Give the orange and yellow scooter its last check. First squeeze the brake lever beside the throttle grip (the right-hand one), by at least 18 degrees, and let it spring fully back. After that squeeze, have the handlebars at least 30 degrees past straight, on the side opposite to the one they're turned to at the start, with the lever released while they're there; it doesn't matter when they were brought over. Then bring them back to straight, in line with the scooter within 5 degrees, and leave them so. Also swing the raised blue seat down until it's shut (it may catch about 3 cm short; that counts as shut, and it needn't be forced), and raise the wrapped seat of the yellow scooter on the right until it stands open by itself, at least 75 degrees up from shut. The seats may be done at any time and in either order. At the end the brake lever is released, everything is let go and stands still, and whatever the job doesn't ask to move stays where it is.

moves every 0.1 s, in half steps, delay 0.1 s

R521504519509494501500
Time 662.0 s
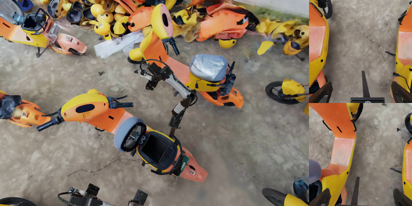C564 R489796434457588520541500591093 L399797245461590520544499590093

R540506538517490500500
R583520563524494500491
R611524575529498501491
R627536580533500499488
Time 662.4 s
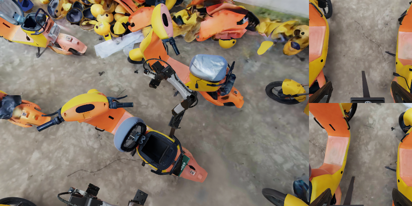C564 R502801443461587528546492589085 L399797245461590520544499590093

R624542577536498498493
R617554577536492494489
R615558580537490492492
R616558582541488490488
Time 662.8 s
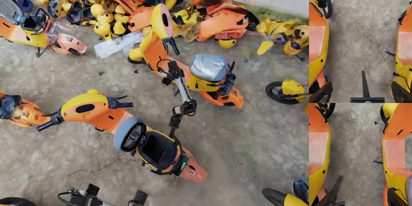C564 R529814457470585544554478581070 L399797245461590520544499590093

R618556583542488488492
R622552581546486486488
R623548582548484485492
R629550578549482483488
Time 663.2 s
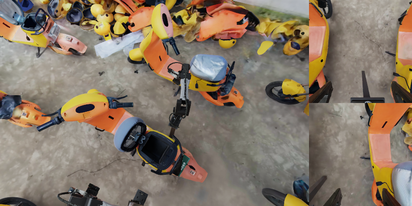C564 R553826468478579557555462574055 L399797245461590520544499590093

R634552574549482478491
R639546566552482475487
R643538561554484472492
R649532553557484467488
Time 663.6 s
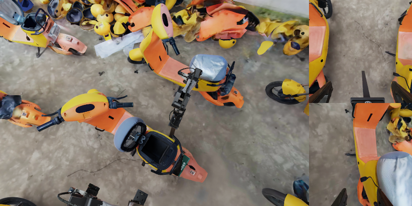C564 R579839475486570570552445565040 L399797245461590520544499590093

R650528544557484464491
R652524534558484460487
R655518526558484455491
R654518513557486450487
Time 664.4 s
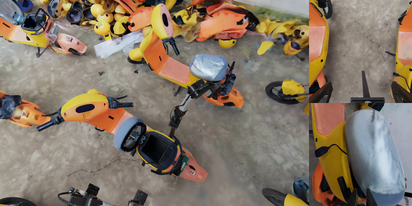C564 R631860474507536593526409533009 L399797245461590520544499590093

R620528482540490447500
R587532490530490457500
R564538499524492466500
R533530509518492478495
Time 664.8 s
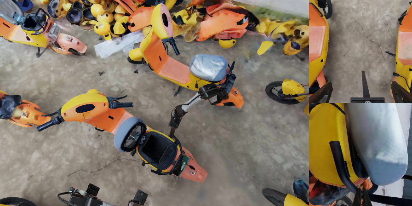C564 R646869472512523596510403522004 L399797245461590520544499590093

R513524516512490486495
R502508511509492494500
R499498509507492497500
R495498504504494501500
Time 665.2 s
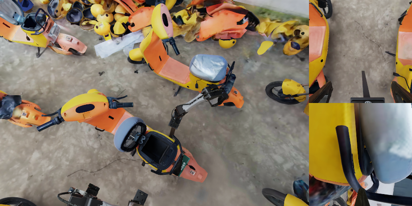C564 R649871473513518598502402518000 L399797245461590520544499590093

R492504504502494504500
R490506503501494506500
R492506501501496506500
R492506501501496506500
R492506501501496506500
R492506501501496506500
R492506501501496506500
R492506501501496506500
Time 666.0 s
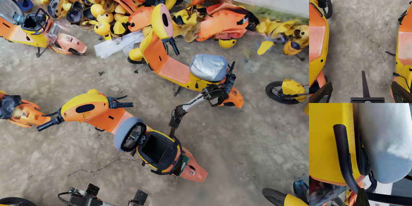C564 R649871473512518598502402518000 L399797245461590520544499590093

R494506501501496506500
R496506502
R497506500
R500506500
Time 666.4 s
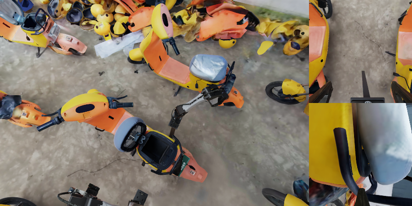C564 R648871473510517598503402517000 L399797245461590520544499590093

R500504500
R500506500
R500504500
R500506500
R500506500
R500506500
R500504500
R500506500
R502504501
R500504500
R500504500
R500504500
R506504523
R509502546
R511502564
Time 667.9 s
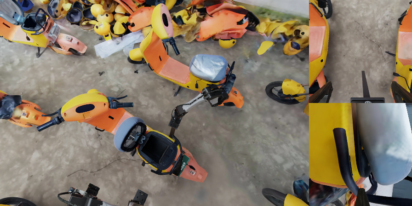C564 R649871477509516598502401516000 L399797245461590520544499590093

R509504567
R511508557498506503500
R516512543497508505500
R517510534497508505500
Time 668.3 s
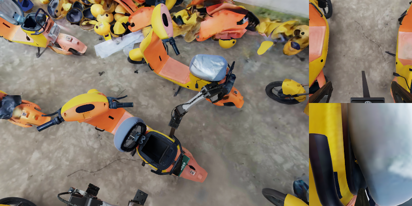C564 R649871486507516598502401516000 L399797245461590520544499590093

R519506533498508503500
R518502530497508500500
R517498529498510499500
R512480525504506491500
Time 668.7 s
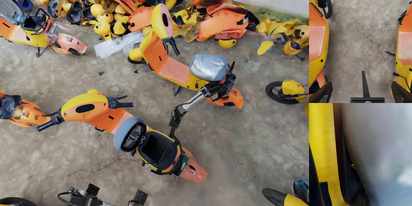C564 R651871489508516598503401516000 L399797245461590520544499590093

R508462527511502484500
R505442531518500478500
R503420534521498473500
R497402535524496473500
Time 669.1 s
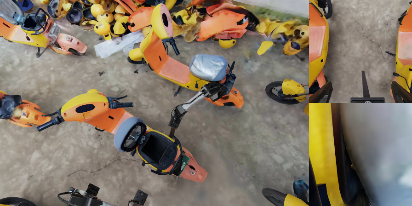C564 R651871490508514599504401514000 L399797245461590520544499590093

R492384536525494471500
R484366537526488470500
R474348540527484468500
R463330542530476467500
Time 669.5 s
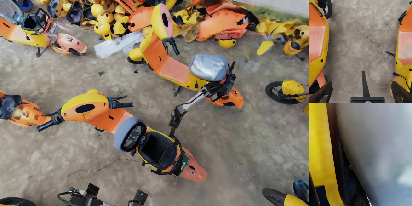C564 R651871490509514599507401513000 L399797245461590520544499590093

R452314544532470469500
R438294550533462467500
R426274553532456464500
R406254561532444461500
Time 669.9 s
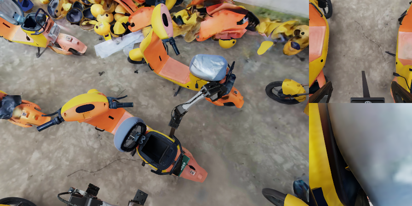C564 R650868489508515598517402514000 L399797245461590520544499590093

R387236570534434458500
R364222583535424456500
R341216594538420456500
R315216607537414455500
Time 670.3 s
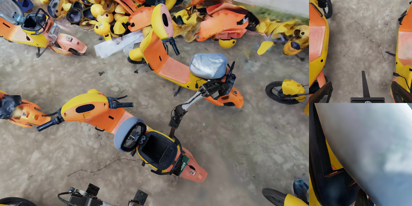C564 R646857490499515599521403515000 L399797245461590520544499590093

R291222620535410456500
R269242626532408459500
R258270618525410464500
R264318606517420473500
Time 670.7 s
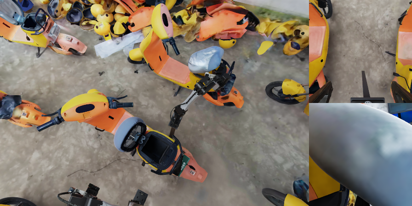C564 R628831506473510596508401513000 L399797245461590520544499590093

R276362589511430481500
R294402578506444487500
R310428569501456491500
R337452559499466494500
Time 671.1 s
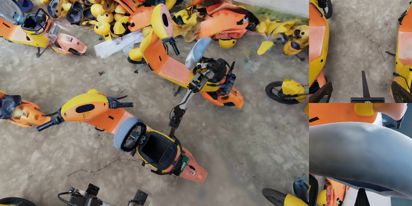C564 R599816522448511585497401511000 L399797245461590520544499590093

R360466550496472495500
R391476533497480498500
R420480524500488497500
R454484509501494496500
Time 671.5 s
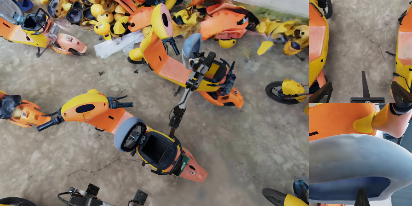C564 R585814528441513579495401513000 L399797245461590520544499590093

R478484499
R496486478500502500500
R504488459500504500500
R504490432497510505500
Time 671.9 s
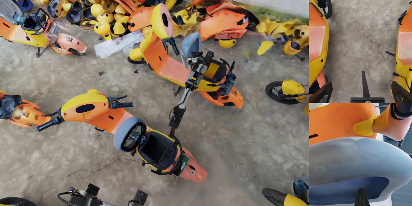C564 R583816528440514579496401514000 L399797245461590520544499590093

R504484415495512507500
R500468417497516508500
R495456428500516507500
R492458455504512505500
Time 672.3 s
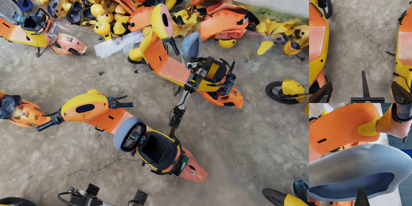C564 R582817514444515581505402521000 L399797245461590520544499590093

R499466477504508501500
R507472493505508496500
R509478494505506496500
R507478493505506496500
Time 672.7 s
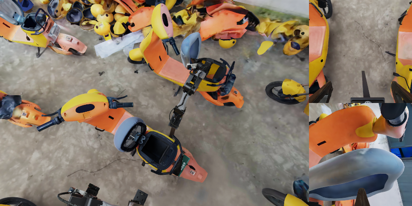C564 R581816513444514582506402521000 L399797245461590520544499590093

R507478493505506496500
R507480493503506495500
R507480493503506495500
R507480493503506495500
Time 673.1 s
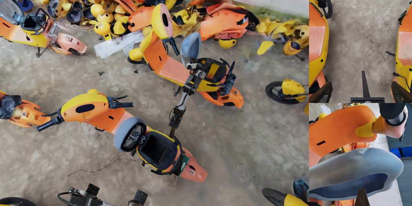C564 R582816513445514582506402521000 L399797245461590520544499590093

R507480493503506495500
R507480493503506495500
R507480493503506495500
R505482493503506495500
R503486495502504497500
R501494498
hold
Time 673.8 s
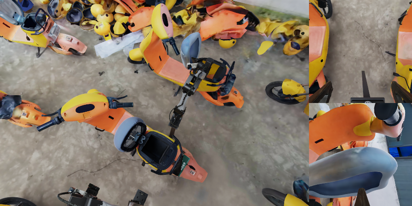C564 R582813512447513584505402519000 L399797245461590520544499590093

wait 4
R474504484481504513500
R449504469461506524500
R401482445452504530500
R363458433449500530500
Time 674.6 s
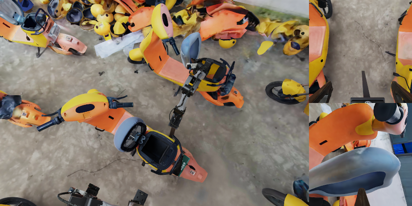C564 R575810507448521583513406532000 L399797245461590520544499590093

R340458422447496531500
R341468417442496530500
R348488413438498530540
R353502409434498527540
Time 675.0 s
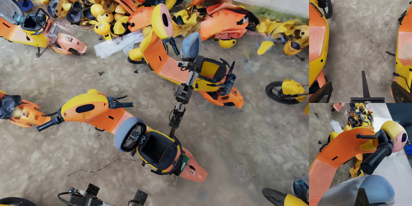C564 R548799494441531575520416550026 L399797245461590520544499590093

R357502404434498524540
R360498400435498520540
R368488395437498517540
R372476393439498514529
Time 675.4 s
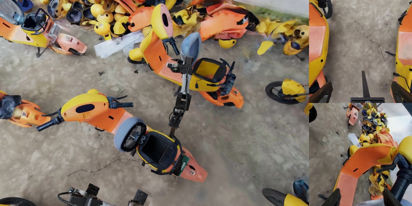C564 R524796478434544560522435573084 L399797245461590520544499590093

R378470388440498512512
R382468386441498510505
R389466383444498507500
R394464384443498504500
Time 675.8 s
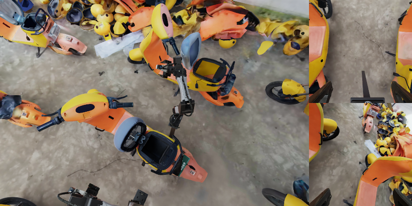C564 R502788459427554542518455588092 L399797245461590520544499590093

R395458382446498504500
R396456383447498502500
R394462386447498499500
R392466390449500496500
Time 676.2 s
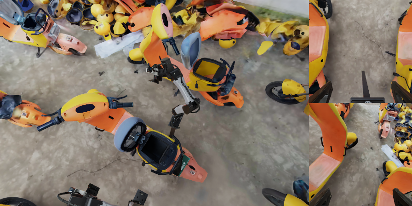C564 R486779439423558525510472596092 L399797245461590520544499590093

R391470387452500496500
R391472384455498495500
R390478381460498494500
R388482377463496494500
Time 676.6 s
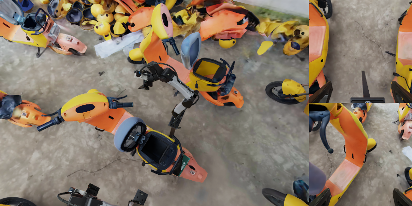C564 R468773417422563505500492600092 L399797245461590520544499590093

R396494383469494493500
R405502392474494492500
R420510415481496492500
R430514429487498494500
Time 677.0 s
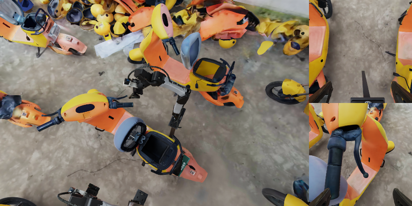C564 R452772396426566490492507599092 L399797245461590520544499590093

R447518453492500494500
R457518470496500495500
R469508485
R475502490
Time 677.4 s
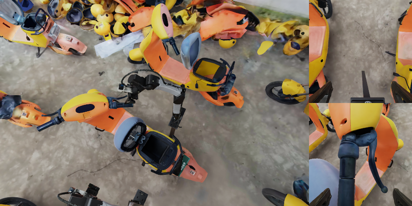C564 R448775392428568488493510599092 L399797245461590520544499590093

R481500492
R482500490
R482500490
R482500490
R482500490
R482500490
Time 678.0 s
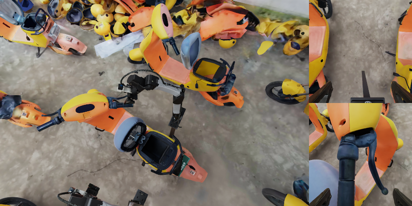C564 R447774392428568488493510599092 L399797245461590520544499590093

R485502494
R488502496
R493498500
R496494499
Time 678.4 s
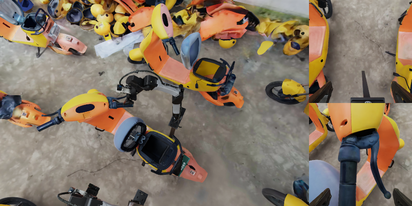C564 R446775391428569488492510599092 L399797245461590520544499590093

R496494499
R496494499
R496496499
R496496499
R496496499
R496496499
R496496499
R496496499
R496496499
R496496499
R496496499
R497496500
R497498500
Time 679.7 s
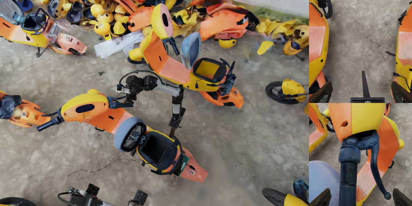C564 R446775391428568488492509599092 L399797245461590520544499590093

hold
R485508497500500497500
R473518493500500493500
R458530490501500491500
R454542489501500488500
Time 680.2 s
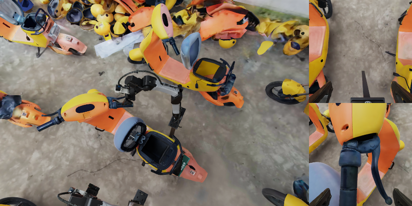C564 R441777389429569487491509599092 L399797245461590520544499590093

R463548494500500490500
R469546495500500493500
R483542496
R491544496501500496500
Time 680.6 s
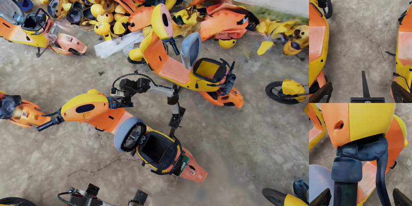C564 R436783389432572487492510599092 L399797245461590520544499590093

R500538497501500496500
R512524496
R515524496499500492495
R516524494498500489495
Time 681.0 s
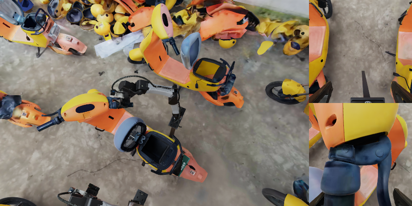C564 R435786389430571489492508599092 L399797245461590520544499590093

R517522490496500488480
R519520487498502486482
R518516485499502487475
R518512488498502489484
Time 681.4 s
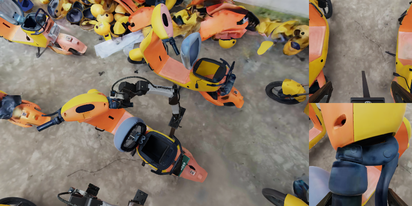C564 R435786386431571487491509599069 L399797245461590520544499590093

R517510493498502489481
R516508499500502490489
R516508499501500491490
R514508500500500493490
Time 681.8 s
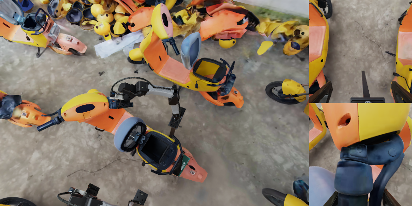C564 R435786385432572487492510599060 L399797245461590520544499590093

R513508499502498494490
R513508499502498494490
R513508499502498494490
R513508499502498494490
R513508499502498494490
R513508499502498494490
R513508499502498494490
R513508499502498494490
R513508499502498494490
R513508499502498494490
R513508499502498494490
R513508499502498494490
R510506500
R509500504501498496514 L476488517497516515500
R509496509501496496511 L453476533494530533500
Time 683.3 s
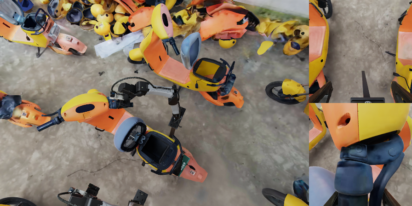C564 R436786386433573489493508599067 L398797245459589520546500589093

R501488516500498503525 L433468558491546545500
R491476513495498511516 L421466574488556552500
R484456513491500523515 L417468586485560556495
R482438505487500535506 L414472591484562557495
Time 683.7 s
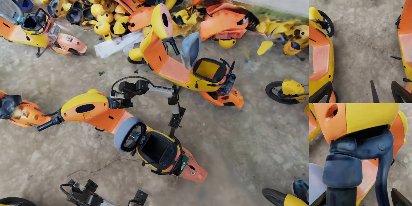C564 R437786389433574491493505600091 L389792257447579529566517573090

R498418503487502550500 L412472594483560559495
R512398504487504564500 L411470599482560561500
R535382503486506578495 L415470604484562562500
R551370504485508587495 L418470606484562562500
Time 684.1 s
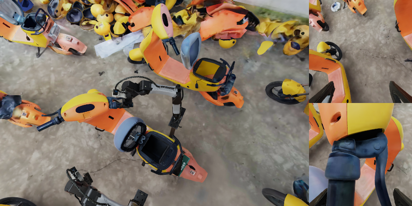C564 R443782389421561491493505600090 L378790271438568540577541549087

R553380498484510596480 L424472605484562565495
R542388493485510602483 L427470608484562565495
R530420485484510599477 L434468605486562566494
R523436477484506596485 L438464606487560567500
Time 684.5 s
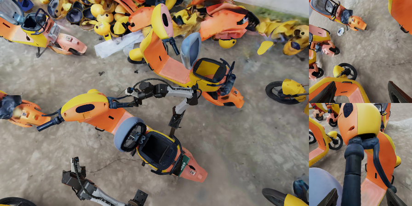C564 R455779386406532490492507599063 L368789285435555553573565522080

R509450484484508589484 L444464600487558567495
R501454496484508582491 L449462596490556566500
R490452503485508570485 L455466588492548560500
R490452508486508558489 L458464581494544557500
